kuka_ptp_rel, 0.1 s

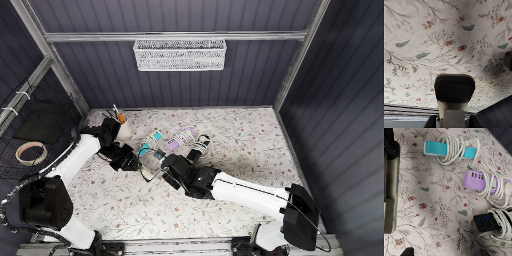R joints 60 84 63 -26 23 -3, 257 13 200, 65 37 -66, 68 -67 30, 56. L joints -9 95 77 -68 30 -59, 291 170 151, -3 -50 -86, 75 -58 31, 29. Camera -114 -52 904, 62 -1 -78, -3 -100 0

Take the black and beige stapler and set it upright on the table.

R: PTP_REL {A1 -4.88, A2 1.59, A3 -0.58, A4 6.44, A5 -7.24, A6 -1.24}
R: GRIP(56.3)
L: PTP_REL {A1 2.76, A2 1.18, A3 -1.29, A4 -1.78, A5 -2.77, A6 4.74}
L: GRIP(0.2)
